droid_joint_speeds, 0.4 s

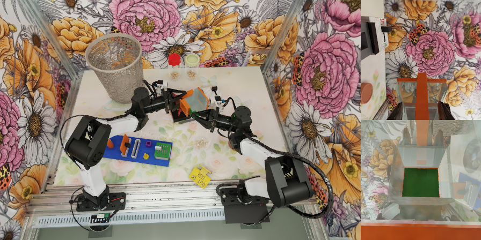R joints 12 74 27 47 -60 91, 278 -99 235, 32 95 0, -1 0 -100, 10. L joints -31 109 61 47 42 -91, 378 -54 231, 29 -96 0, 2 1 100, 41. Camera -155 -19 937, 51 -2 -86, -4 -100 0

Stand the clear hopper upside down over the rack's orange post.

[0.00, 0.00, 0.00, 0.00, 0.00, 0.00, 1.00, 0.00, 0.00, 0.01, -0.01, 0.00, 0.00, 0.67]
